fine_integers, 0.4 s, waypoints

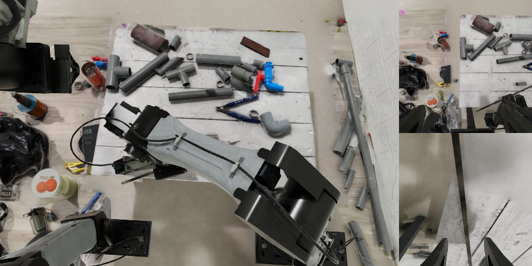R 182 85 41, 0 -4 -100, 95 31 -1, 45. L 275 268 306, 47 -2 -88, 0 -100 2, 92. Camera 55 0 721, 28 3 -96, 5 -100 -1
18156,8456,4129,18246,25271,-520,4477,27505,26825,30648,30250,29,7504,9220

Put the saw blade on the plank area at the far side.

18073,9469,3610,17438,26054,-392,4422,27506,26825,30651,30250,28,7506,9220
